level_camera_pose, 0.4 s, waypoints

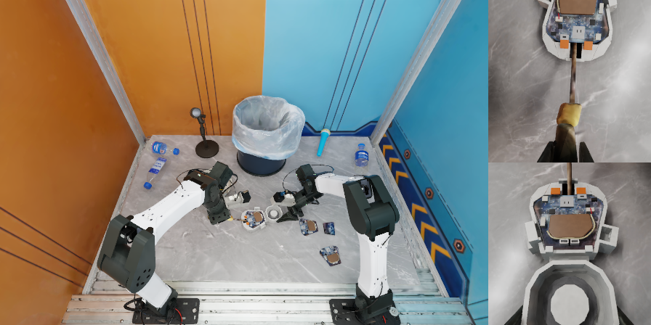R 117 867 453, -75 63 -18, -24 -1 97, 62. L -83 780 397, 18 98 11, 32 4 -95, 20. Camera 882, -1 77 63, 100 1 0
R529717363425563482476499597062 L479695349518598511532504405020

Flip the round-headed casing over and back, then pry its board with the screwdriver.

R533723362431570482475501597021 L480698349521597511532504405000
